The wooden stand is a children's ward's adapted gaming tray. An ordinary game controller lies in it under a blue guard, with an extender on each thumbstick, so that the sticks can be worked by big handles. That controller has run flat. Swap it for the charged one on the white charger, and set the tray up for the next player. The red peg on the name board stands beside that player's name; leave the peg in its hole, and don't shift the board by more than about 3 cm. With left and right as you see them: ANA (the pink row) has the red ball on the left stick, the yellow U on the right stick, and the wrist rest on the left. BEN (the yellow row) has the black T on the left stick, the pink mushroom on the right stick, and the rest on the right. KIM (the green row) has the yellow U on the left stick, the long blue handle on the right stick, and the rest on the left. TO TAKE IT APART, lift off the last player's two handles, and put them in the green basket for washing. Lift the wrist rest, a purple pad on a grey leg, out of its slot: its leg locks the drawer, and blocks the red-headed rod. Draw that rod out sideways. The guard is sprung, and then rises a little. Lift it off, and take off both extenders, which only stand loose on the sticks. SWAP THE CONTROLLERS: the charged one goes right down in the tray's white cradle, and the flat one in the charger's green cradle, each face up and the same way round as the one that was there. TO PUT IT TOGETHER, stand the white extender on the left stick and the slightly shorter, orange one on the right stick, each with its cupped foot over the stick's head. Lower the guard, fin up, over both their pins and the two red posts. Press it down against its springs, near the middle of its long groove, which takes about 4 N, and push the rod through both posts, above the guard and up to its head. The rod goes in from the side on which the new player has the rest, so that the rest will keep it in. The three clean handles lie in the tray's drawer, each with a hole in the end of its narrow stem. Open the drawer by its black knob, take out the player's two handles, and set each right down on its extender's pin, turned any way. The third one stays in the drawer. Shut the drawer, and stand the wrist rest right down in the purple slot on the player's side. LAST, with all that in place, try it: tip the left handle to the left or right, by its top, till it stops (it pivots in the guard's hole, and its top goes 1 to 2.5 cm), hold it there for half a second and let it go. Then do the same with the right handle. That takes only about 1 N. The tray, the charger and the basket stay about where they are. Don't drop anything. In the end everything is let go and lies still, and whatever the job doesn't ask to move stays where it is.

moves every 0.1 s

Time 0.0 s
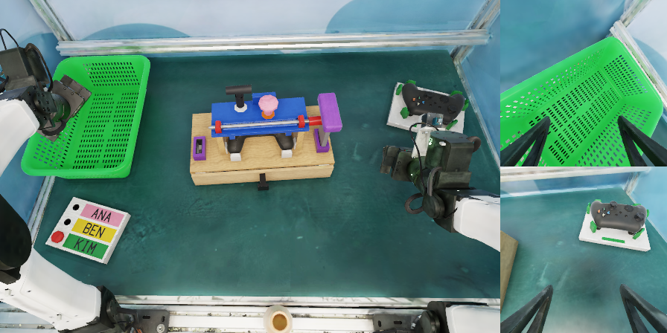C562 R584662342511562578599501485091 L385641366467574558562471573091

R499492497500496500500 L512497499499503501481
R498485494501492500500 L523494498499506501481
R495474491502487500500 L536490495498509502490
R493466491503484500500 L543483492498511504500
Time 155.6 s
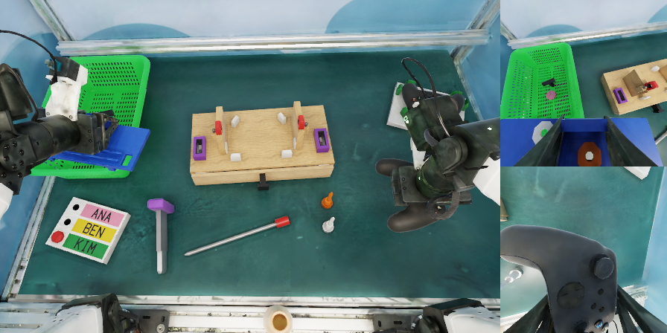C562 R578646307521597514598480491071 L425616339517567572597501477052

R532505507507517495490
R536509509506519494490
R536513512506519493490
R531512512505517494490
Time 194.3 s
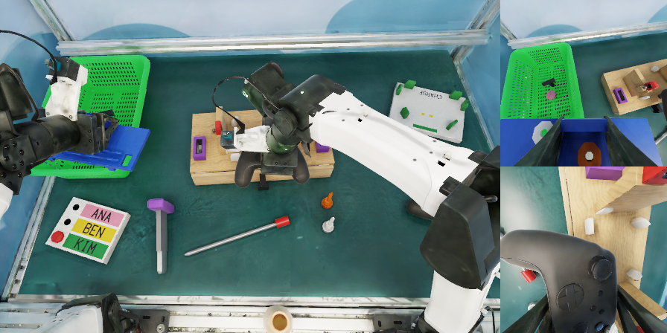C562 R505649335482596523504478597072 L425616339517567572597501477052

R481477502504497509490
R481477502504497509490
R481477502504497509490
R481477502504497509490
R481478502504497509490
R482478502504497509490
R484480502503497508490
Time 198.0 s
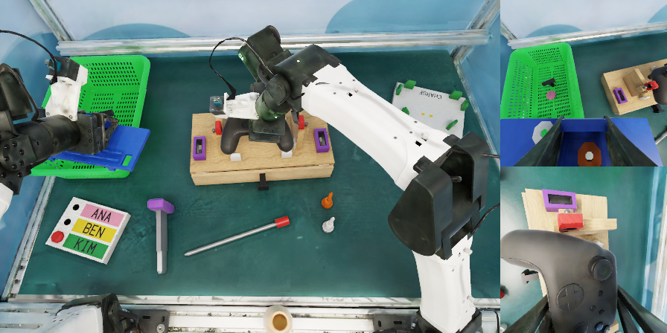C562 R498642354471591531504469595072 L425616339517567572597501477052

R505512527496500497490
R506516525495501497490
R505524516495501498490
R505530509496501498490
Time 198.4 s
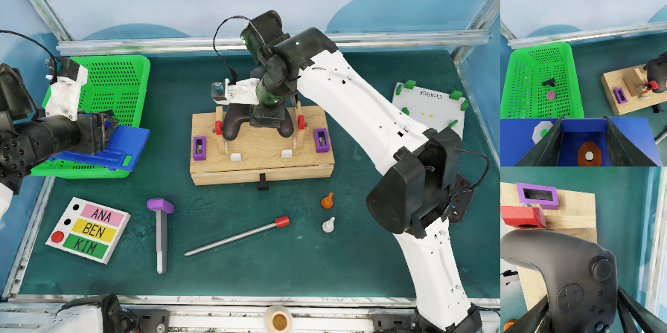C562 R499643361471591530503469595072 L425616339517567572597501477052

R504533502496501498490
R503534501496501499490
R503525501
R502520503
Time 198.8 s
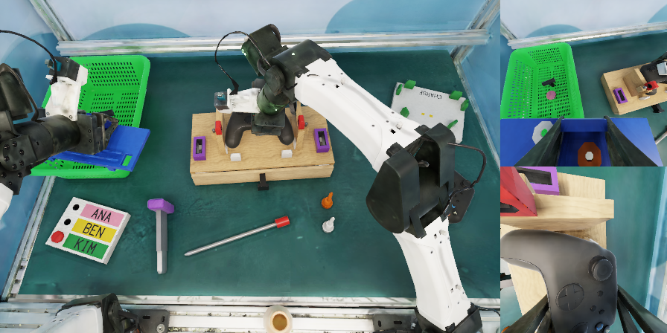C562 R499650361473592527503472596072 L425616339517567572597501477052

R502517503
R502518502
R504516501
R504514501
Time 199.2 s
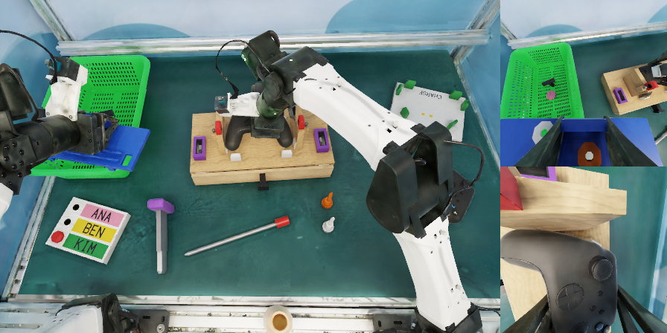C562 R499653361472592527503472596072 L425616339517567572597501477052

R503513501
R504514500
R504514500
R504511501
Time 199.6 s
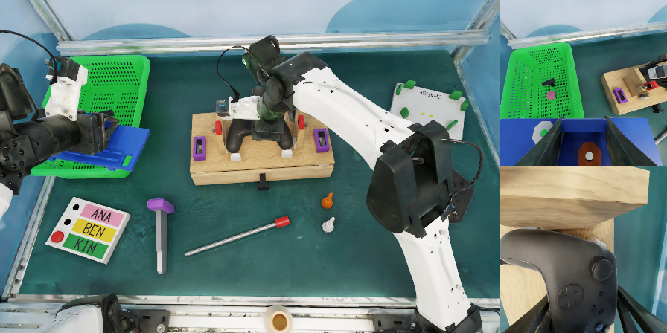C562 R499656361473592527503473596072 L425616339517567572597501477052

R503507501
R503504501
R503504501
R503504501
R503504501
R503504501
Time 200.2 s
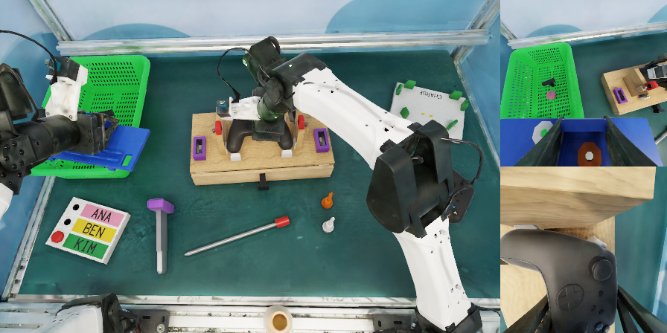C562 R499657361473592527503473596072 L425616339517567572597501477052

R504504501
R503503500
R501501499
hold
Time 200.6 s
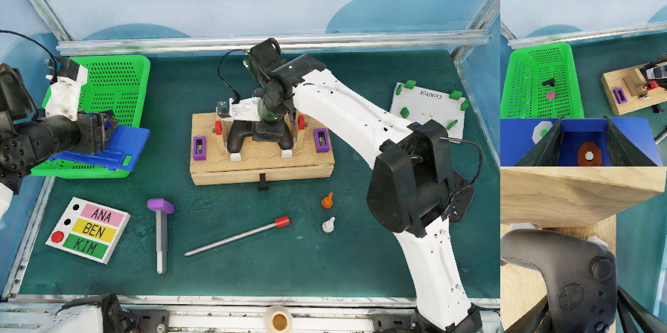C562 R499658361473592527503473596072 L425616339517567572597501477052

hold
hold
hold
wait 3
R501500499499500500520
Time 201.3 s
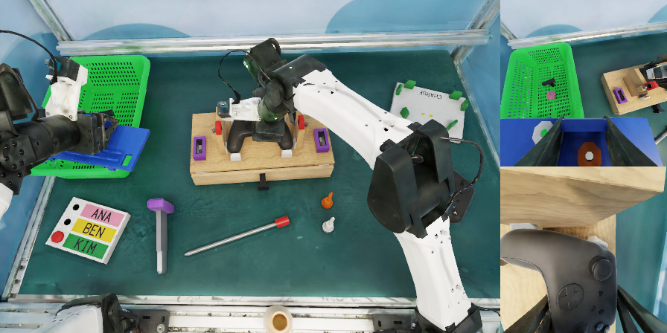C562 R499658361473592527503472596075 L425616339517567572597501477052

R501500499499500500520
R501501499499500500514
R504502498
R506502497499500497500
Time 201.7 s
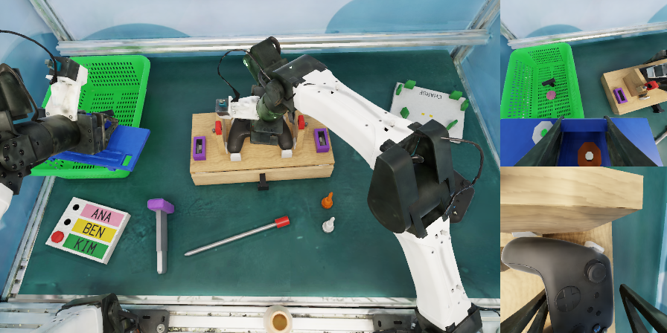C562 R498657362470591528504472596090 L425616339517567572597501477052

R507503497499500496500
R507504496499500496500
R507506496498500496500
R509496495498500495500
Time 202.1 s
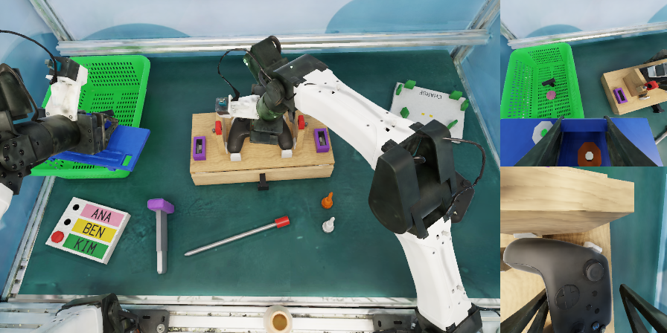C562 R498656362469591529505471596090 L425616339517567572597501477052

R511486493498500495500
R513470491498500495500
R514457490499500496500
R522456487496507497500
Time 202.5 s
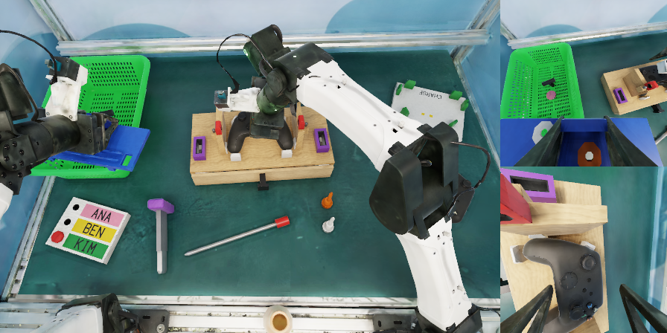C562 R498648361469590529505471596090 L425616339517567572597501477052

R530462484494514498500
R542481480490520498500
R551498478489523498500
R544511481489518497500
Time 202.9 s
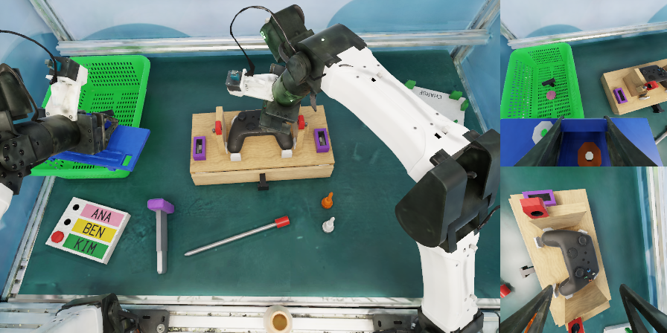C562 R507637356470591530523476594090 L425616339517567572597501477052

R542514484490519498500
R540512488492520499500
R534512489493516499500
R537507489494518500500
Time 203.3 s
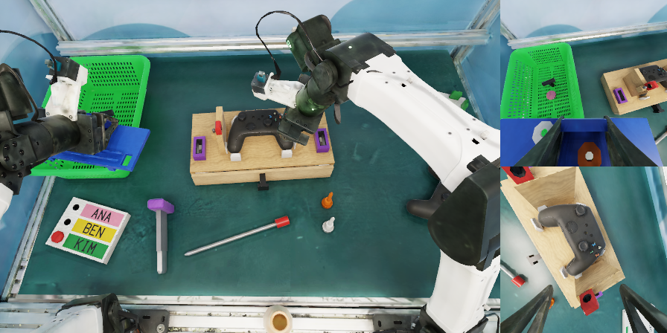C562 R518639351473592528540484590090 L425616339517567572597501477052

R538505489495519501500
R533508488494516500500
R535507488493517500500
R537508487493519501500
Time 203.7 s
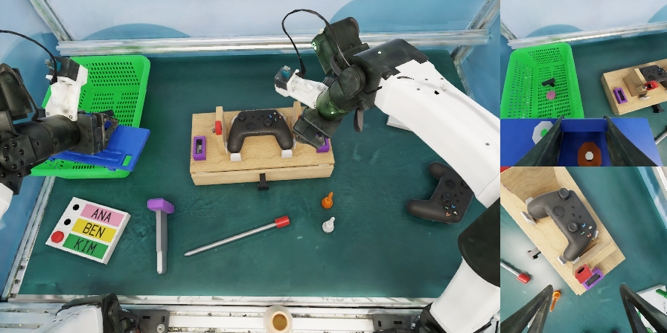C562 R527638347474592530557489582090 L425616339517567572597501477052

R533511487492515499500
R536510486492517500500
R538509485492518500500
R533512484491515499500
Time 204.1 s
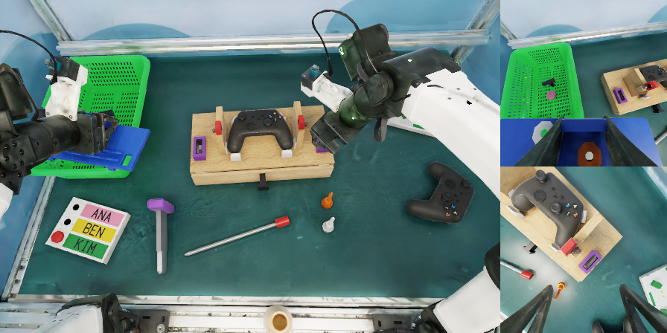C562 R538638343476592531571495570090 L425616339517567572597501477052

R536510484491517500500
R538510482490518501500
R534513482490515500500
R536511481490517500500
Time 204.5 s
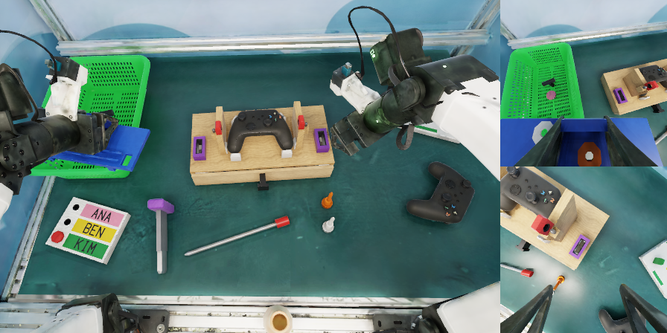C562 R548638340478592532583500556090 L425616339517567572597501477052

R537512478489518501500
R531513479489514500500
R536512479489516500500
R538513477489517501500
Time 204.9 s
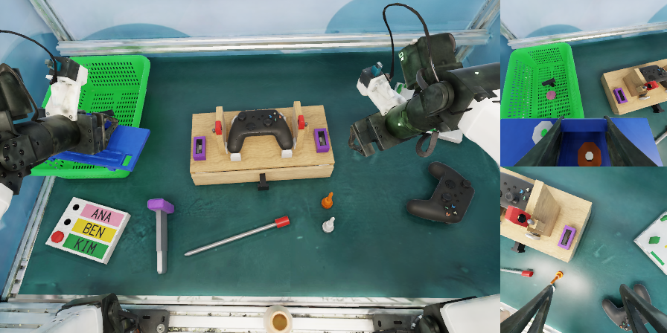C562 R557637336479592533591506541090 L425616339517567572597501477052

R531514478488514501500
R535514477488516501500
R535514476488517502500
R528515476488513501500
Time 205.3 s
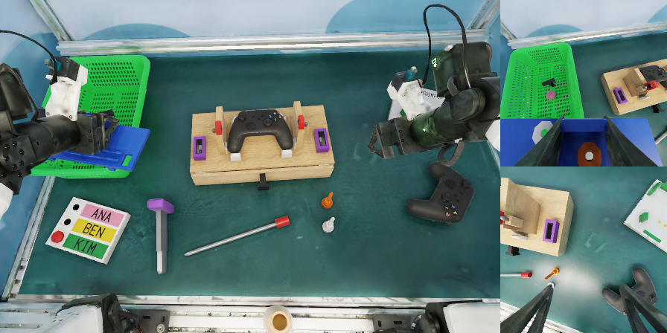C562 R567638332481592534597511523090 L425616339517567572597501477052

R533517476488516502500
R534519476488517503500
R526520477488513503500
R529522478489515503500
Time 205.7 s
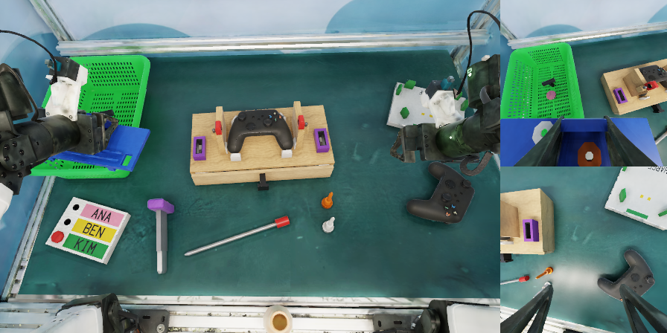C562 R577640328483593533599516504090 L425616339517567572597501477052

R529525477489516504500
R523523480490513504500
R527523482490515504500
R528524483491516505500
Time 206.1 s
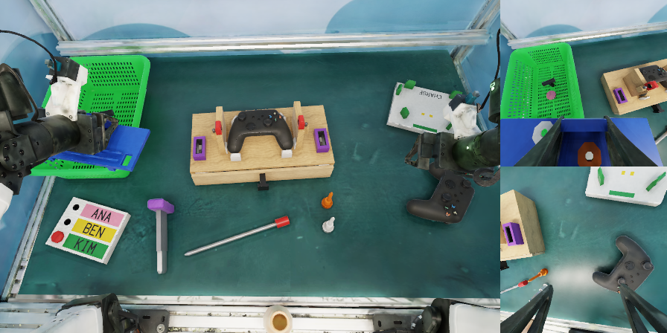C562 R585644323484593532597521486090 L425616339517567572597501477052

R522522484492512504500
R526524482492515504500
R526523483492515505500
R521522484492513504500
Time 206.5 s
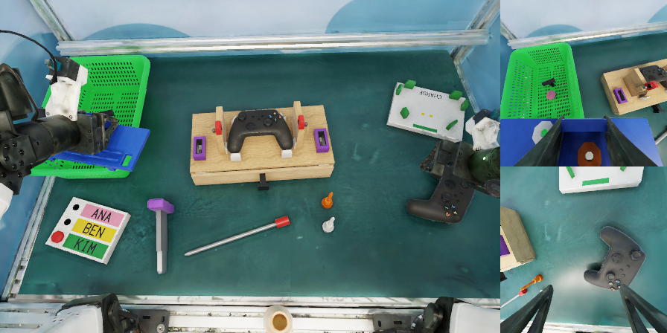C562 R594649319485593533591526469090 L425616339517567572597501477052

R522521485492512504500
R517521486492510504500
R515522485492509505500
R514522485491508504500
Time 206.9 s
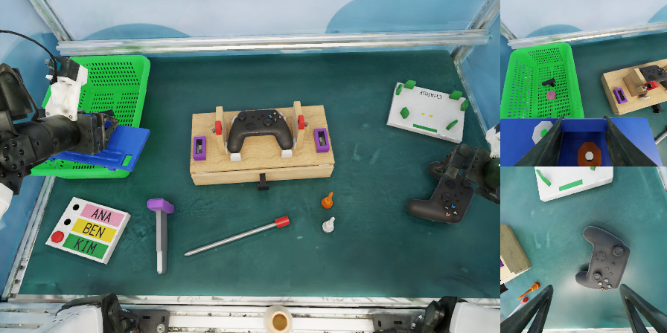C562 R600652317487593534586528457090 L425616339517567572597501477052

R510520487491506504500
R507519488491504504500
R506520487491504504500
R505521486490503505500
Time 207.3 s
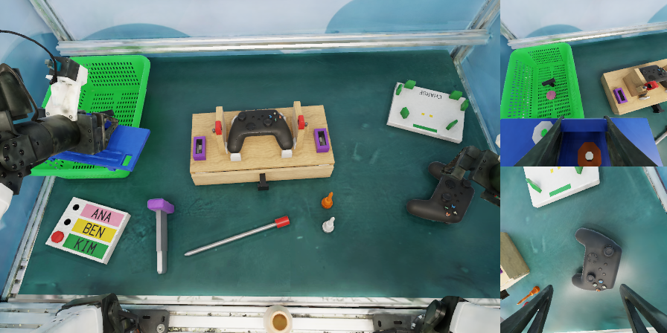C562 R603653316488593535582529451090 L425616339517567572597501477052

R505521486490503505500
R505521487490503505500
R503520488491502504500
R500518488491501504500
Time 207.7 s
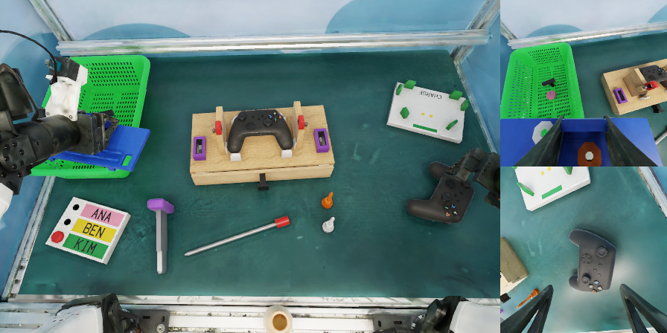C562 R605654316488593535580530448090 L425616339517567572597501477052

R498517489491500503500
R498516489491499503500
R498516489491499503500
R498516489491499503500
R498516489491499503500
R498516489491499503500
R497516488491498503500
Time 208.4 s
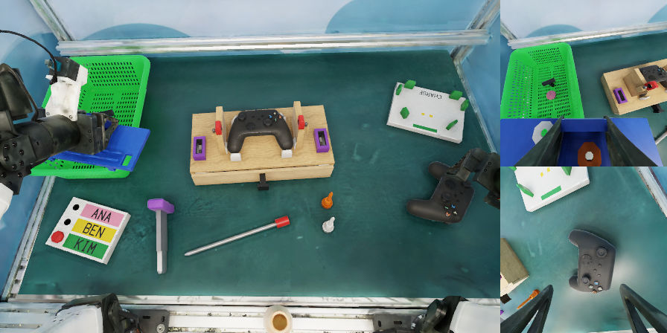C562 R606654316488593535579530447090 L425616339517567572597501477052

R497517488491498503500
R498515489491499503500
R498512490492499502500
R498511490493499502500
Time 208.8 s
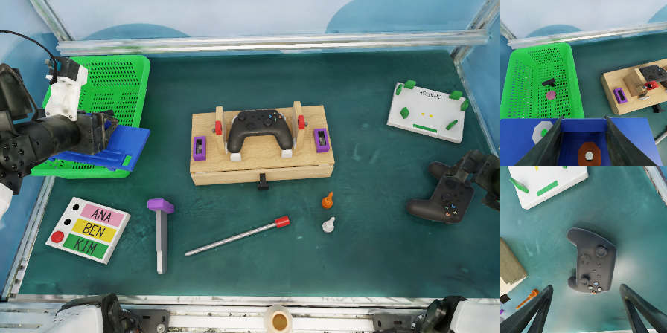C562 R605656315487593534579530447090 L425616339517567572597501477052

R498510490493499502500
R498510490493499502500
R498510490493499502500
R498510490493499502500
R498510490493499502500
R498508491494499502500
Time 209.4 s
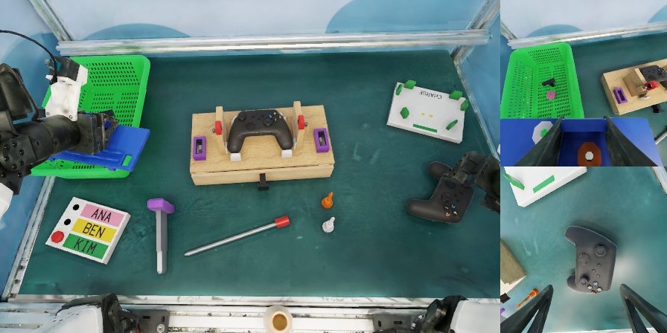C562 R605657314485594531578530446090 L425616339517567572597501477052

R499505492495499501500
R500502495497499500500
R500501496
R501501497
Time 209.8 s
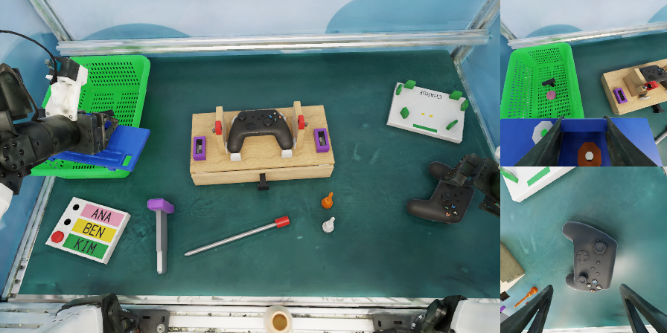C562 R604658313484594529578530445090 L425616339517567572597501477052

R501501498
R501501498
R501501498
R502508501
R503515505
R503522506499500499500
R502525507
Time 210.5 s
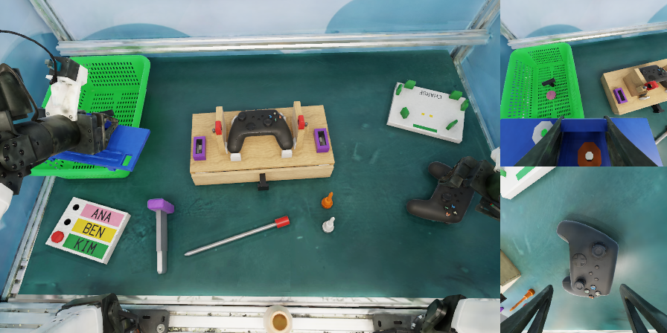C562 R605662313483595527578530444090 L425616339517567572597501477052

R502520507
R503516508502501497500
R502513509503501497500
R501512508502501497500
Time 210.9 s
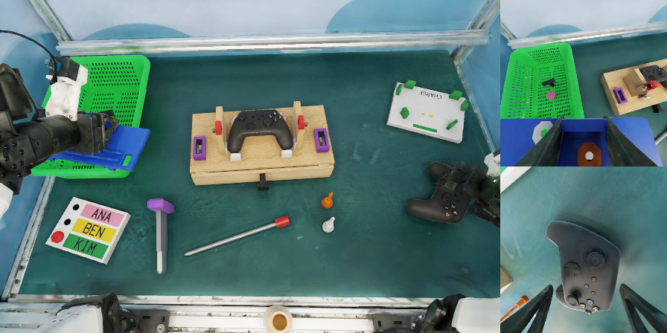C562 R605668314484595527577529444090 L425616339517567572597501477052

R500510507
R500509507
R500509506
R500510505
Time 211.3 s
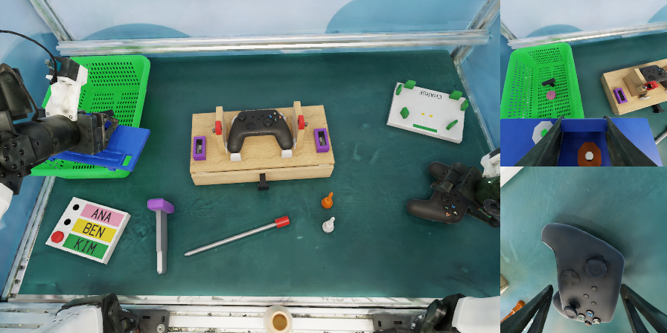C562 R605670315485595528577529444090 L425616339517567572597501477052

R499510504
R499507504
R499504504
R500502504
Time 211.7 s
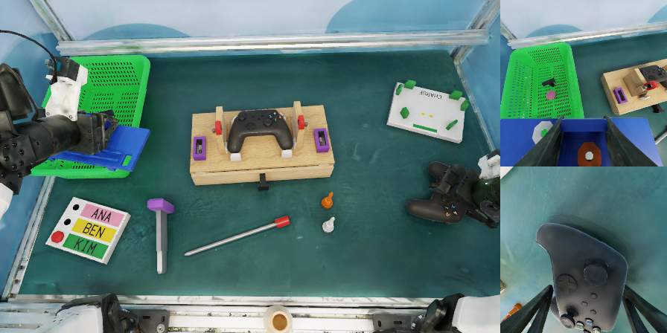C562 R605672315485595528577529444090 L425616339517567572597501477052

R500502504
R499502503
R499502503
R499502503
R499502503
R499502502
R499502502
R499502502
R499502502
R499502502
R499501502
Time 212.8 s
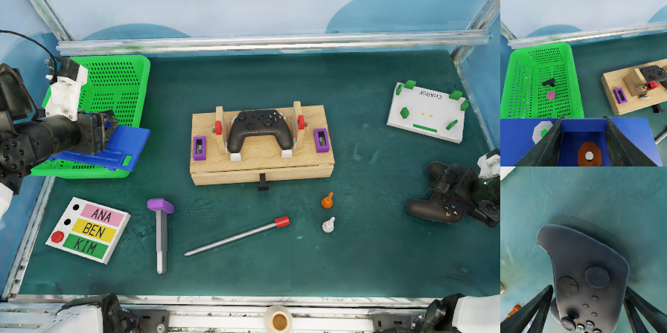C562 R605672316485595528578529444090 L425616339517567572597501477052

hold
hold
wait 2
R500500500500500500492
R500500500500499500492
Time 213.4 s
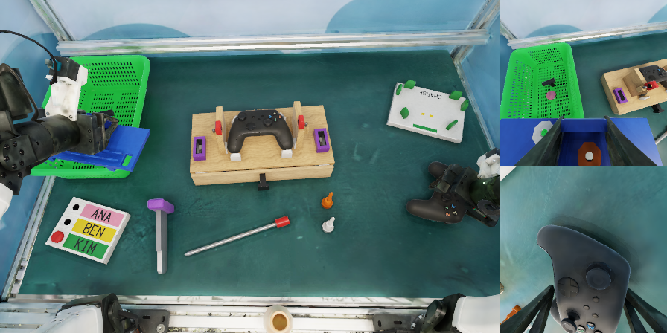C562 R605672316486595528578528444085 L425616339517567572597501477052

R500500500500500500484
R500500500500500500484
R500500500500500500484
R500500500500500500484
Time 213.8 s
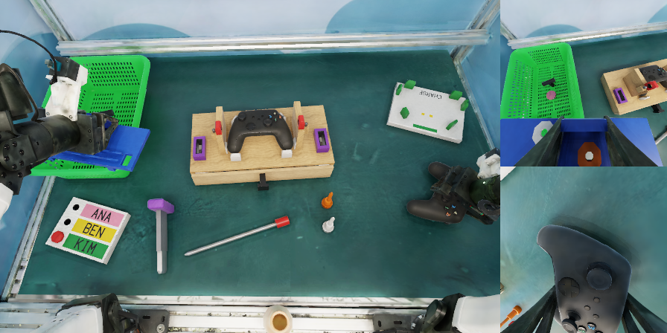C562 R605672316486595528578528444075 L425616339517567572597501477052

R500500500500500500492
R500500500500500500492
R499489500500500500492
R498478500
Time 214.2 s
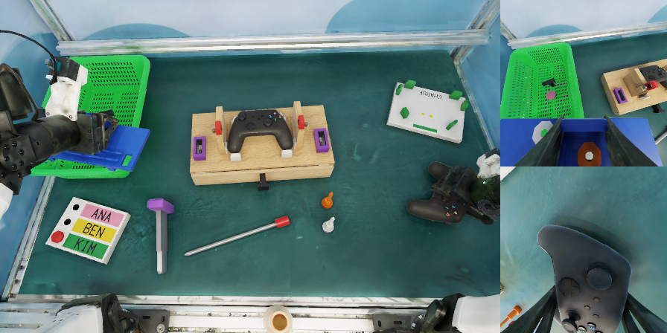C562 R605672316486595528578528444075 L425616339517567572597501477052

R498466504499502500490
R497455509500505500490
R500450524501512499490
R501450533501518499490
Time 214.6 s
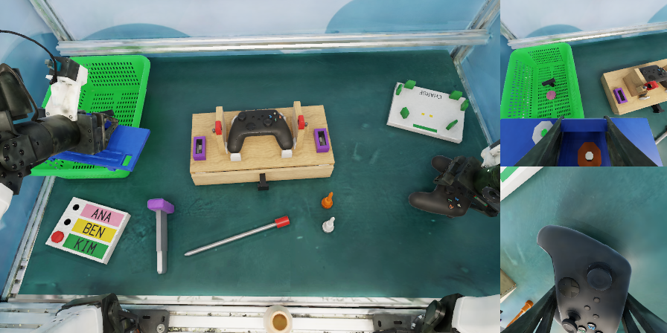C562 R604664319487596525575526439075 L425616339517567572597501477052

R502453538500523499490
R503459538497527500490
R503464535496529501490
R504464534496530501490
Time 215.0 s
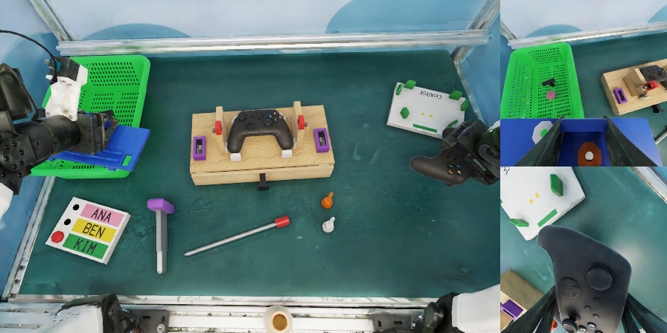C562 R605654332494597524560523423075 L425616339517567572597501477052

R504462534497530500490
R504460535498531499490
R504463535499531499490
R504466534500531498490
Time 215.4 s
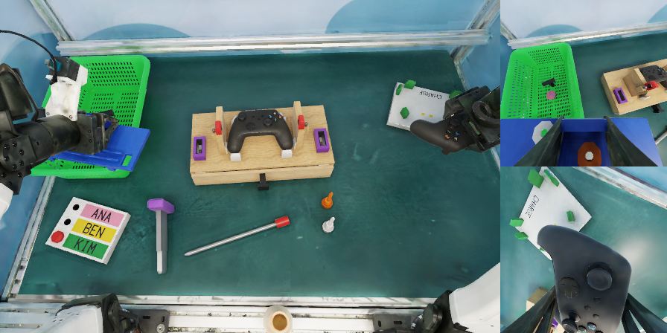C562 R605646346500598522537520409075 L425616339517567572597501477052

R505474535500531498490
R506481537501530498490
R507485539502530497490
R507486539503530497490
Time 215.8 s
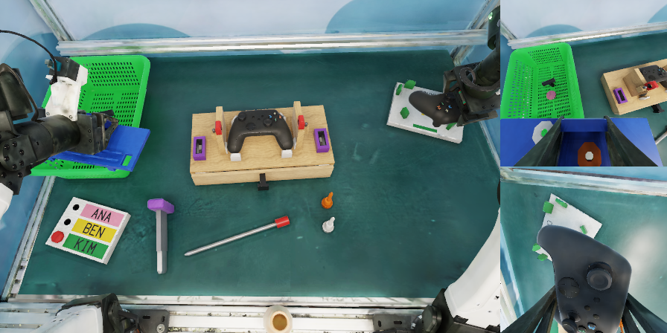C562 R606644360507598520512519402075 L425616339517567572597501477052

R508487538505530496490
R508489536505530496490
R509498528506530496490
R509505521505528496490
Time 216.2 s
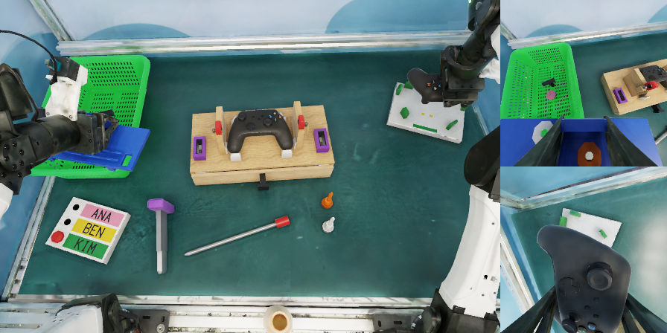C562 R607647373514597520486522403075 L425616339517567572597501477052

R509504508503522496490
R510500510505516496490
R511496511506511495490
R511495513507509495490
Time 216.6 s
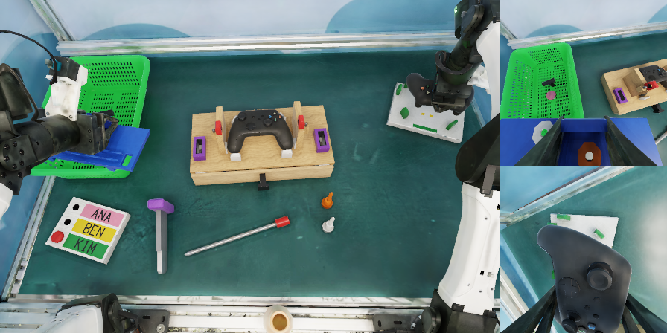C562 R608653375517597516472521406075 L425616339517567572597501477052

R511496513507507495490
R510497512506505495490
R510495511506503495490
R510496510505502495490
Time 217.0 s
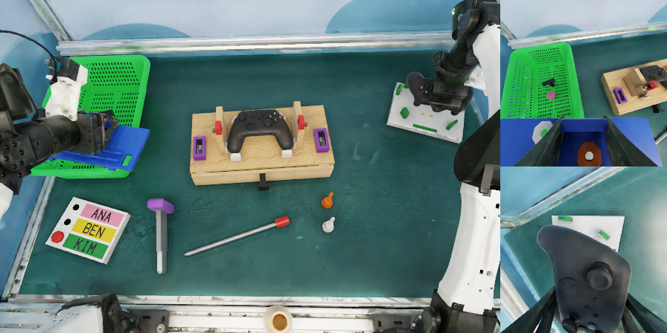C562 R608655377519597518469523408075 L425616339517567572597501477052

R510498509504502496490
R511499508503502496490
R511498508503502496490
R511493507504502496490
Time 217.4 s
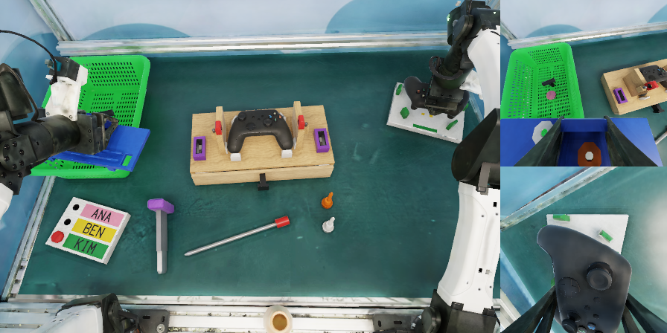C562 R609660377518597515468521407075 L425616339517567572597501477052

R511486507506502495490
R511481508507502495490
R511481506506502495490
R510478505506502496490
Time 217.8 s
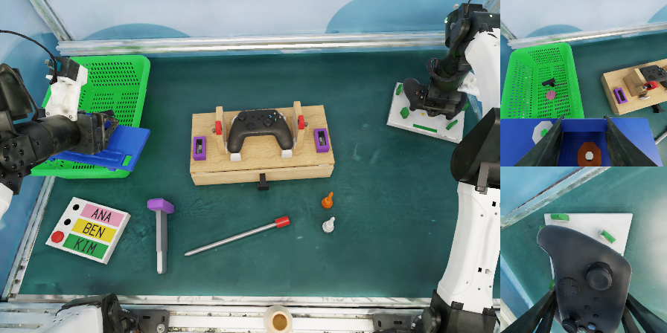C562 R609661378519597516468521408075 L425616339517567572597501477052

R510478505506502496490
R510478505506502495490
R510478505506501495490
R510478505506501495490
R510478505505501496490
R510478504505502496490
R510478504505502496490
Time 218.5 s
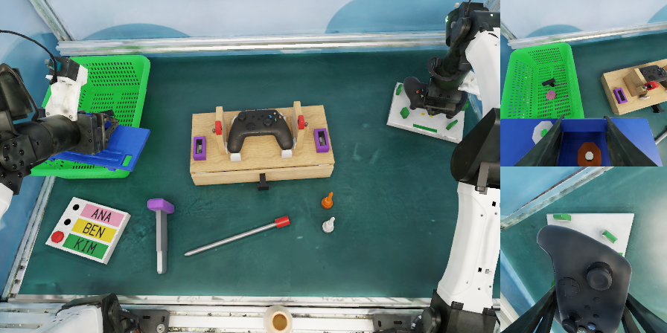C562 R609660378519597517468522408075 L425616339517567572597501477052

R510480503505502496490
R510481503504501496490
R510481503504501496490
R510481503504501496490
R510481503505502496490
R510480503505502496490
R508481503504501496490
R508482503504501496490
